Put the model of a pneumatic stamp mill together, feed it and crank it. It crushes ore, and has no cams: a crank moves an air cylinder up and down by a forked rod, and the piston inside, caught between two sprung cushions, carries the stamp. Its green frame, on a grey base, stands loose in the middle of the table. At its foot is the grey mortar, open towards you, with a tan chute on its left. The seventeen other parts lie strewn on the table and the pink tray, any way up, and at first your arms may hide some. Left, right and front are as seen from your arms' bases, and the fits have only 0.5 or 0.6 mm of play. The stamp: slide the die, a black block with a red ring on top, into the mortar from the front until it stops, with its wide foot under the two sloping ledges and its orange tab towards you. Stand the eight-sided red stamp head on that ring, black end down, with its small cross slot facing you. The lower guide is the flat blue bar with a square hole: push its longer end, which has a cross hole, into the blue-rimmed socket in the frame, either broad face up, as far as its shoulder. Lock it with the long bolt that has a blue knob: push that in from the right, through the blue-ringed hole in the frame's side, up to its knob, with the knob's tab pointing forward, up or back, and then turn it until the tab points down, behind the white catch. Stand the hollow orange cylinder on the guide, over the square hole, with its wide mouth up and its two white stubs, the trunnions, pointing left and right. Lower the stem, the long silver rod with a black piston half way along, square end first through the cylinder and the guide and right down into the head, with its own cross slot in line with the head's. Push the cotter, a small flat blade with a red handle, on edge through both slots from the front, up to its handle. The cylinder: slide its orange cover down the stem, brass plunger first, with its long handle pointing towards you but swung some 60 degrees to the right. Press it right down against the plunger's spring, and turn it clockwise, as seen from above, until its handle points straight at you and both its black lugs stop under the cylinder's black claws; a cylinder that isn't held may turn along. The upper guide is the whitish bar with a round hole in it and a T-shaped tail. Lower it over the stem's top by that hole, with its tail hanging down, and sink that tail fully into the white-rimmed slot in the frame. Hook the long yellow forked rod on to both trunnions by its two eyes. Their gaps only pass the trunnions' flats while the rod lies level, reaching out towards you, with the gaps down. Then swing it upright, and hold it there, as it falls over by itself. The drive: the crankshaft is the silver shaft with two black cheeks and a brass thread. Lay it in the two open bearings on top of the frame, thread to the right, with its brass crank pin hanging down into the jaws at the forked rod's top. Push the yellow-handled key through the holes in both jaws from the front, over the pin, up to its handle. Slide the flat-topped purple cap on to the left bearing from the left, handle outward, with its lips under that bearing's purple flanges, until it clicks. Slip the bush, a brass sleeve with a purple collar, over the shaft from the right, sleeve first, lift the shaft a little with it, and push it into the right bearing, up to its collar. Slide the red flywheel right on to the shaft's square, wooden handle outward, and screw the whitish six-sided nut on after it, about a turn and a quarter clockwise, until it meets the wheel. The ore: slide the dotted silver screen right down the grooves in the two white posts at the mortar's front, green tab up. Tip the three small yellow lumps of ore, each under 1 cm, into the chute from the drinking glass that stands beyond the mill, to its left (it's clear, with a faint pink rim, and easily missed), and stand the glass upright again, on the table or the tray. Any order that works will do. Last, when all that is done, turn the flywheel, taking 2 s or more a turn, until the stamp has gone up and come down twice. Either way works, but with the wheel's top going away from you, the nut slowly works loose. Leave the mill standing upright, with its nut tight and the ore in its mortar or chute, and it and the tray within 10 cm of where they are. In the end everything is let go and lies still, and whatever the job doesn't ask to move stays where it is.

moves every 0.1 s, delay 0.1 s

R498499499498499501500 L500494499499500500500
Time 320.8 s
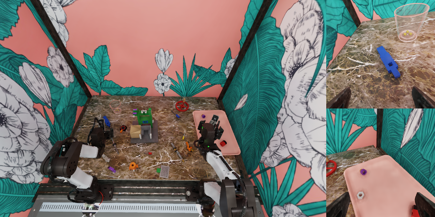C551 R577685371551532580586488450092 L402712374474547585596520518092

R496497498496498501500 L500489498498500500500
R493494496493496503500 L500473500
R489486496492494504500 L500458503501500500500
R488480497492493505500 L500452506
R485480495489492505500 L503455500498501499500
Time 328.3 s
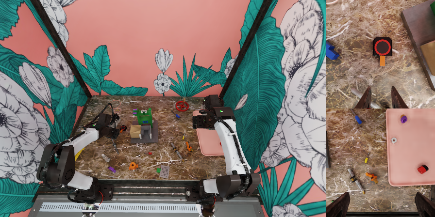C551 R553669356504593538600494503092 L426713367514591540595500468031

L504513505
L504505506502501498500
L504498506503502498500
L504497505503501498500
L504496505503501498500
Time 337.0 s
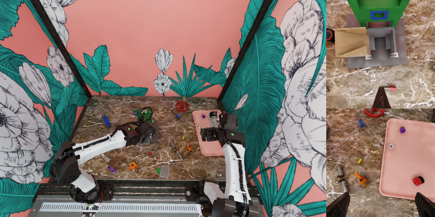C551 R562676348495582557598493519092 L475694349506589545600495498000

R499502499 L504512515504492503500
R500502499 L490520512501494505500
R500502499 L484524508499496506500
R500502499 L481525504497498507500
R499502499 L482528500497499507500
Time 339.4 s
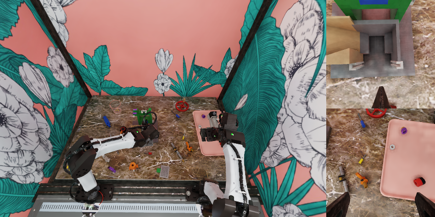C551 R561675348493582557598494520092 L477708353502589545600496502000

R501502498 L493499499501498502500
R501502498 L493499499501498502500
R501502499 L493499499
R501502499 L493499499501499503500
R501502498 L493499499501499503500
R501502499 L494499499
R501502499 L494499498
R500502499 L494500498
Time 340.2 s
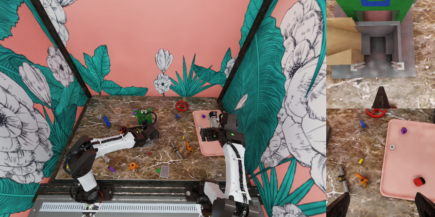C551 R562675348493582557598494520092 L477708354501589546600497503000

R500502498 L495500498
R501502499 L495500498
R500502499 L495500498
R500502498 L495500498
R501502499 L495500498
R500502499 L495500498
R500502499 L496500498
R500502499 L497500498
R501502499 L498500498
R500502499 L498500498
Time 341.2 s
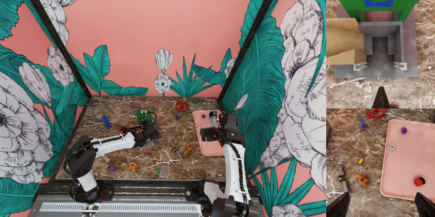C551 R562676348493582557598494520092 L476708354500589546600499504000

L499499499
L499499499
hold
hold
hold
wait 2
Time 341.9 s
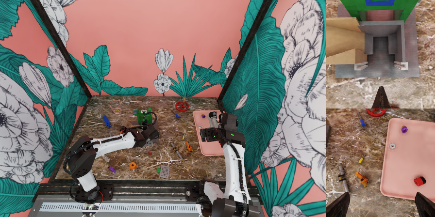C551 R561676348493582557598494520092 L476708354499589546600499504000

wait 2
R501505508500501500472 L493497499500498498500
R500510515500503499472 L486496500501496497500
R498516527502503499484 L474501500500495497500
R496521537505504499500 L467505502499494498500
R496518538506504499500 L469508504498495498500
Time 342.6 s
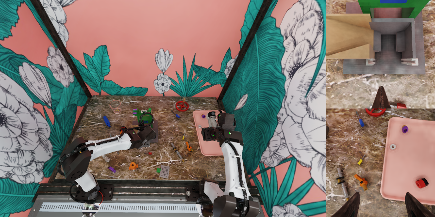C551 R561680351494582556598494519064 L470708352498589546600499507000

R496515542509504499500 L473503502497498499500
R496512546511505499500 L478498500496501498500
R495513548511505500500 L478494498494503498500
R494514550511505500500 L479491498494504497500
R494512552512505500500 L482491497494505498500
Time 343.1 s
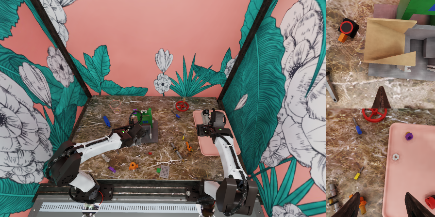C551 R558690364494579560598494517064 L456707353495589545599499513000

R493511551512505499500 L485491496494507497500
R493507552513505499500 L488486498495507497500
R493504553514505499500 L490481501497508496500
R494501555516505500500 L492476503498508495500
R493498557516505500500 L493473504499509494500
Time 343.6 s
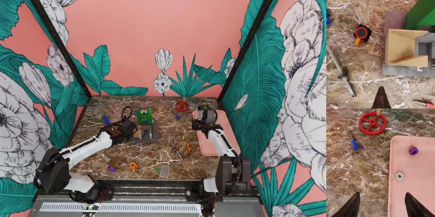C551 R554698381496574567599494513064 L448700353498590543599497510000

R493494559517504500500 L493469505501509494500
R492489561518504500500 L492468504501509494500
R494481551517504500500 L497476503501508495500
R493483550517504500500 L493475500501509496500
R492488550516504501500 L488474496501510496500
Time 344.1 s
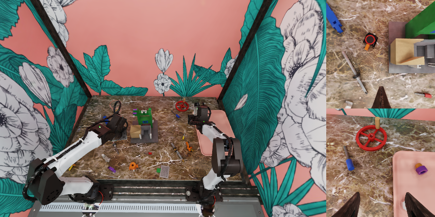C551 R551704396497567574599493510064 L441691353503590544600494505000

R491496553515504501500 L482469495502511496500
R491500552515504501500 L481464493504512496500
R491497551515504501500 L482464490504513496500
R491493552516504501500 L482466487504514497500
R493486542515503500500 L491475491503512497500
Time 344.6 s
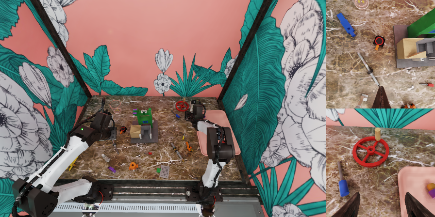C551 R548710410499561579600494507064 L430680349507588548600492499000

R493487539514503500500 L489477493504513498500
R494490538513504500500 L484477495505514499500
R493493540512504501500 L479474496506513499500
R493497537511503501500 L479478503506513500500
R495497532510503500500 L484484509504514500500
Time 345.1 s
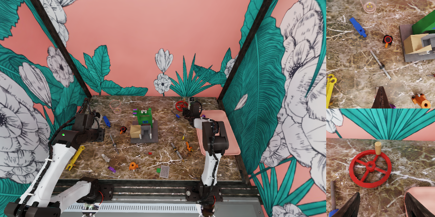C551 R547713422500554584600494504064 L418674344508586550600494493000

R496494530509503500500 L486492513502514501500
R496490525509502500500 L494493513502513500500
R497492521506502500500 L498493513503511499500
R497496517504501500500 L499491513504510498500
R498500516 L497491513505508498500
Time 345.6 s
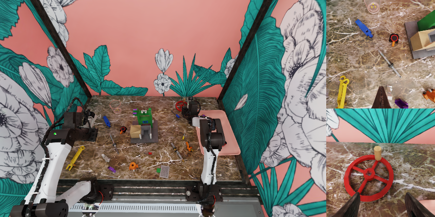C551 R546715428501551586600494503064 L411673344509587549599498486000

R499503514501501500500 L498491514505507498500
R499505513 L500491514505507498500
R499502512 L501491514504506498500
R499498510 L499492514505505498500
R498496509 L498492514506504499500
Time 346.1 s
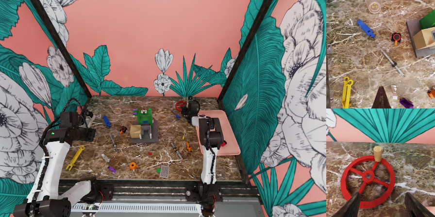C551 R546718430501552585600494503064 L408674345509587548599499483000

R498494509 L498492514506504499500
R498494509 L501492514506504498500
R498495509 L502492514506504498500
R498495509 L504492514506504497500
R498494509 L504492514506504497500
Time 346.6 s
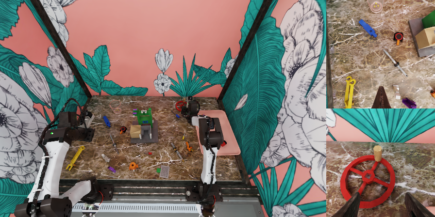C551 R546718430501552585600494503064 L406674345508587548598501483000

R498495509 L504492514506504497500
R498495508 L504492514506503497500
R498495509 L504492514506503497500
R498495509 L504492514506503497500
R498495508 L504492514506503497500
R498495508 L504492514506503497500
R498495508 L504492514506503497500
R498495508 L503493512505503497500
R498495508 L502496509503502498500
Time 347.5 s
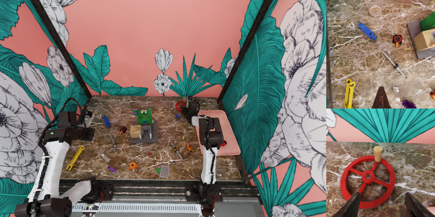C551 R546718430501552585600494503064 L407673346510586551598500481000

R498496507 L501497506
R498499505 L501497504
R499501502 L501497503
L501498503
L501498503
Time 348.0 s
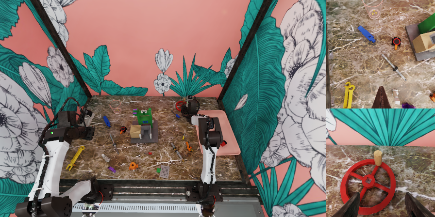C551 R546717432501551586600494502064 L407673347511585552598499481000

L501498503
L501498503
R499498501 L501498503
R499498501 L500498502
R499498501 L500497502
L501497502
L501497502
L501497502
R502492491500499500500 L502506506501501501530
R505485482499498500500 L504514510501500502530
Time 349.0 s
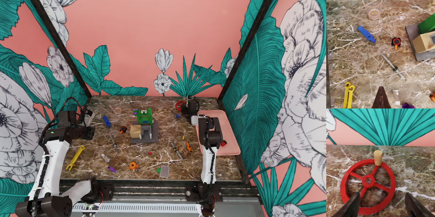C551 R546717432501551586600494502064 L407673348511585552598499480005

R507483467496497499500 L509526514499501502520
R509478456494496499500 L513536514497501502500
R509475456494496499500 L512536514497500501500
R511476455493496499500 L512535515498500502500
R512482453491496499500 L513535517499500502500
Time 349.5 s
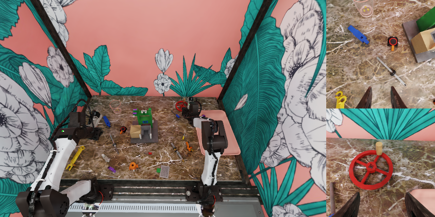C551 R546712421500555584600493505064 L413683352514586549597499475029

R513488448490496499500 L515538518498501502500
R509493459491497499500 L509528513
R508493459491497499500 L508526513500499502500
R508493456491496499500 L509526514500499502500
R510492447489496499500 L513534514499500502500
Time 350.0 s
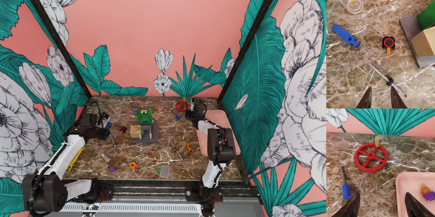C551 R549705408498560580599493507064 L419694357516587546596499471029

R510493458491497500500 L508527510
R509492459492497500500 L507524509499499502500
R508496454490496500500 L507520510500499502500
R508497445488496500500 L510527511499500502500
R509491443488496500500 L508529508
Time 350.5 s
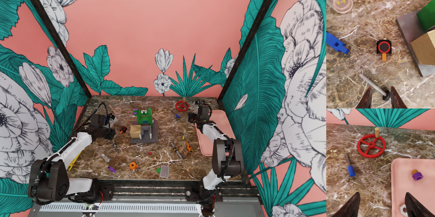C551 R552699395497565576599493510064 L424703361517588545595498467029

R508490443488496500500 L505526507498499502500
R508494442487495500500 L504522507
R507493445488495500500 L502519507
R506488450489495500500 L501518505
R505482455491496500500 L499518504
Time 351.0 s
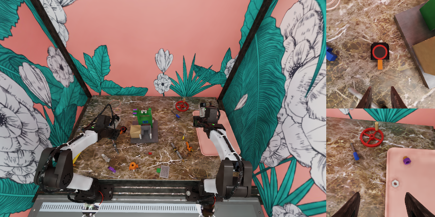C551 R556688380496569572599493512064 L428711365517589543594498466029

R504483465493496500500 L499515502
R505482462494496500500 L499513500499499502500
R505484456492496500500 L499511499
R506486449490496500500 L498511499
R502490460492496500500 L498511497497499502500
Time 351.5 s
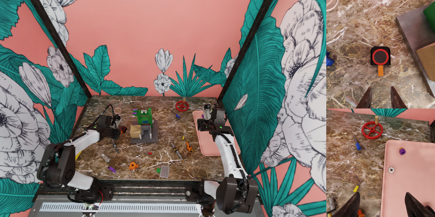C551 R559680368496573569599492514064 L428714368517588544594499466029

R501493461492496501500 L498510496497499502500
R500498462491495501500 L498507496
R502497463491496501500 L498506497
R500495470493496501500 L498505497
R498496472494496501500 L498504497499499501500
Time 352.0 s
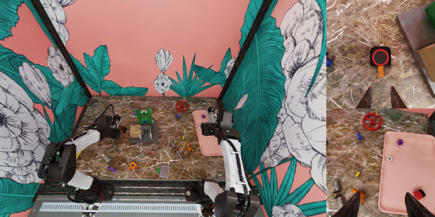C551 R561676358496577564598492516064 L428715368517588544594498466029

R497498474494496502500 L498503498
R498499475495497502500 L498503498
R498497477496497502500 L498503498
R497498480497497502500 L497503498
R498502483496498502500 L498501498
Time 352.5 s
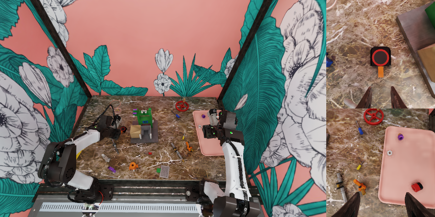C551 R562674353495579561598492518064 L428715368517588544594498466029

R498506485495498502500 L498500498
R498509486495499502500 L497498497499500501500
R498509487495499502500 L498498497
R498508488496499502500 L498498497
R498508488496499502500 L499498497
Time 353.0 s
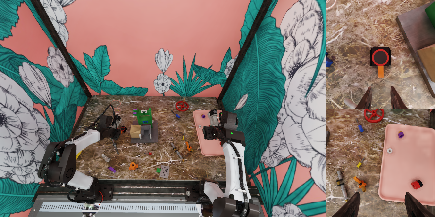C551 R562674351495580560598492518064 L428715368517588544594498466029

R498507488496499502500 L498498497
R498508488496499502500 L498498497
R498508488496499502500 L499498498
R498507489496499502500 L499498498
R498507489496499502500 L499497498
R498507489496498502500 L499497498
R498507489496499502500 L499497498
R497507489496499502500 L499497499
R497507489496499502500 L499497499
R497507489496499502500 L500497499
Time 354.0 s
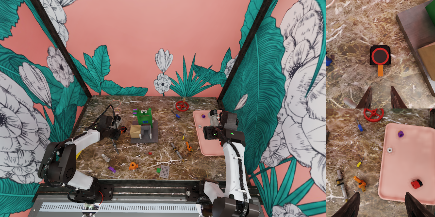C551 R562674351495580560598492518064 L428715367517589543594498466029

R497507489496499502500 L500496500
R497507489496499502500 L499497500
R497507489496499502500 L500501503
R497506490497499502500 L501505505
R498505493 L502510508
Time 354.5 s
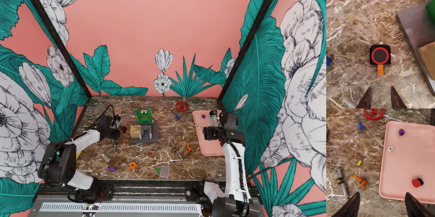C551 R562675350495581558598493519064 L428715367517589543594498466029

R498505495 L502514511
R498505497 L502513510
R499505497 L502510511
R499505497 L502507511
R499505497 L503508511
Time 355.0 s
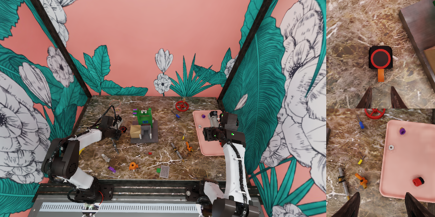C551 R562675349494581558598493519064 L429719369517589542594498466029

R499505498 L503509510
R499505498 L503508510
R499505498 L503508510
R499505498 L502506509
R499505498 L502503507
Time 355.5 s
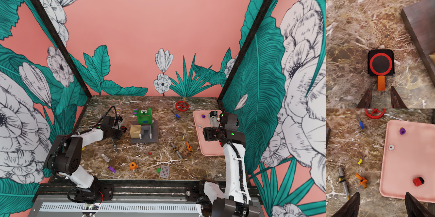C551 R562675349494581558598493519064 L429722371517589542594498465029

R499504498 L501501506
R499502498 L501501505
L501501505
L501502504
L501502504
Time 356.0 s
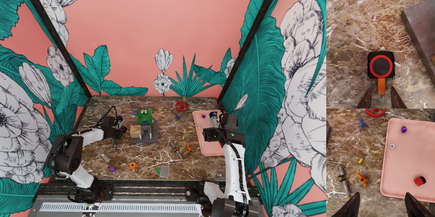C551 R562676348493582557598494519064 L429723371517589542594498465029

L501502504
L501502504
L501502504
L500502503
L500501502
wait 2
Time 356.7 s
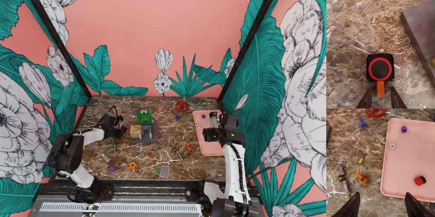C551 R562676348493582557598494519064 L430723372518589543594498465029

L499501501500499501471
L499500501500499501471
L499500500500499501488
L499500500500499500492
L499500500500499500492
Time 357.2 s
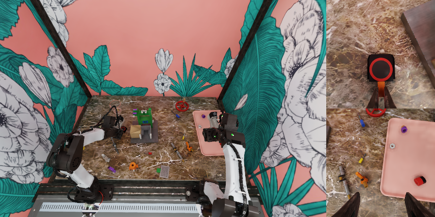C551 R562676348493582557598494519064 L430723372517589543594499466010

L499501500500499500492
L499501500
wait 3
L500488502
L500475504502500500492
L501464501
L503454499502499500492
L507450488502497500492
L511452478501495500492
